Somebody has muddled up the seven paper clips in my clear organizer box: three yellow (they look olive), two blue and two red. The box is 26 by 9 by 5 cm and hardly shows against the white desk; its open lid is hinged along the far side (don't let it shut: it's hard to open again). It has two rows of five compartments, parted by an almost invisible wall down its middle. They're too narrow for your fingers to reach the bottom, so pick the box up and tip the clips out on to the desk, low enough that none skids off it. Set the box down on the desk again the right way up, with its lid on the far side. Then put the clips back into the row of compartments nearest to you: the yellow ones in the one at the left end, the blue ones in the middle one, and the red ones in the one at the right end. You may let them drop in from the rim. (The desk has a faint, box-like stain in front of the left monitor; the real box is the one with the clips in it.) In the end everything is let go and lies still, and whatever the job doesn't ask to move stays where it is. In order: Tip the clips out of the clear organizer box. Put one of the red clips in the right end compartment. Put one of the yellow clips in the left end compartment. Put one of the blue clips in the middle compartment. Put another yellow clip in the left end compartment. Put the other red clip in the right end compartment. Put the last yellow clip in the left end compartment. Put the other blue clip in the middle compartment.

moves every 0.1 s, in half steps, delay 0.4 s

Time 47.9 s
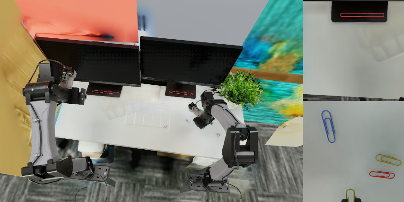C560 R570730342498600506578498562009 L418670351503587549600501493091

R443456469505502505500
R437456470507502506500
R419454466509498506500
R440458475507502506500
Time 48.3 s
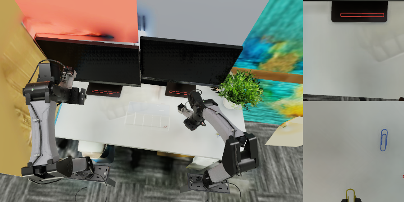C560 R558727336496600504574500567009 L418670351503587549600501493091

R441458479509504506500
R435458480509502506500
R420458475509498506500
R438460483509500506500
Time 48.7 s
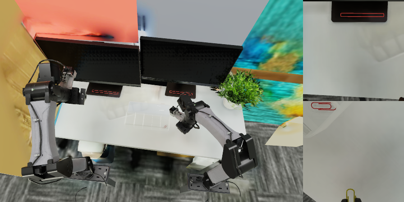C560 R547726332495600504571501571009 L418670351503587549600501493091

R440468491507502506500
R435474498505502503500
R416478500505500503500
R435480498505500503500
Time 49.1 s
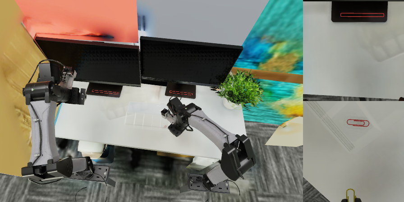C560 R536723329492599507568501573009 L418670351503587549600501493091

R440480504505502503500
R432478512507500506500
R412478518509498506500
R433482508507498504500
